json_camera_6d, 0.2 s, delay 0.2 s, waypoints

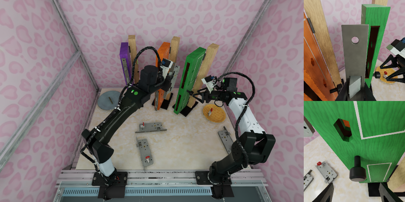R 283 -46 797, -72 -13 68, 66 -41 63, 67. L 96 -131 665, 65 -44 61, 74 52 -42, 20. Camera 883, 0 -63 -78
{"right": {"position": [0.283, -0.046, 0.797], "rotation": [-0.198, -0.901, -0.386, 0.661, -0.413, 0.627], "gripper": 0.067}, "left": {"position": [0.096, -0.131, 0.665], "rotation": [0.134, -0.728, -0.673, 0.744, 0.522, -0.417], "gripper": 0.020}}

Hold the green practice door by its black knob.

{"right": {"position": [0.263, -0.052, 0.822], "rotation": [-0.197, -0.900, -0.390, 0.676, -0.412, 0.610], "gripper": 0.068}, "left": {"position": [0.124, -0.112, 0.650], "rotation": [0.138, -0.727, -0.672, 0.735, 0.530, -0.423], "gripper": 0.000}}
